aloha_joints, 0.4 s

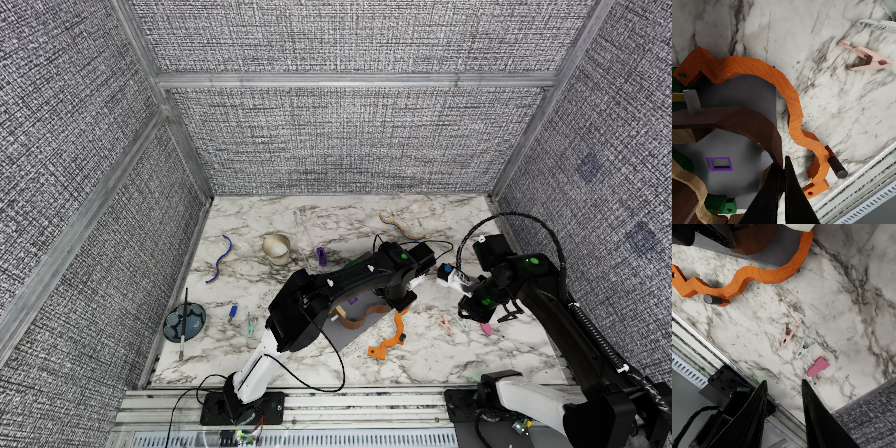R joints 8 67 60 -76 -6 -41, 190 -257 157, 11 13 -99, 76 -65 0, 33. L joints -58 127 111 -66 1 -5, 242 -93 86, 6 -13 -99, -80 -59 3, 4. Camera -127 75 880, 64 -1 -77, -1 -100 0
[-1.013, 2.213, 1.941, -1.151, 0.021, -0.088, 0.04, 0.142, 1.163, 1.051, -1.328, -0.102, -0.715, 0.36]

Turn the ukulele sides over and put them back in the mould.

[-1.012, 2.198, 1.905, -1.113, 0.028, -0.065, 0.00, 0.142, 1.163, 1.051, -1.328, -0.102, -0.715, 0.37]
